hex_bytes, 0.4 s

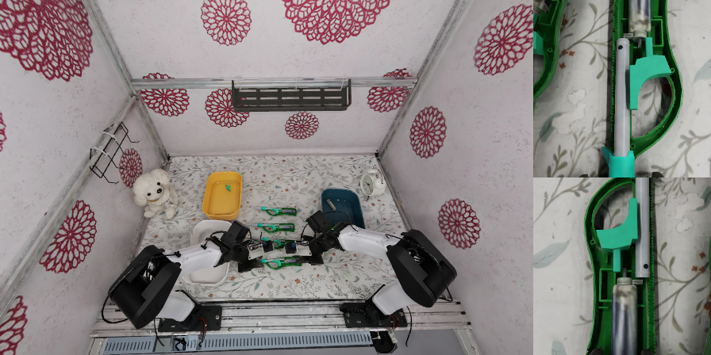R 119 858 309, -56 82 -9, -14 2 99, 22. L -24 862 303, 60 79 7, 13 -1 -99, 34. Camera 880, 0 77 64, 100 0 0

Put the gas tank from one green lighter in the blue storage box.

7F88008098027FD80BD307FA7FC7FA80F80780CEC0
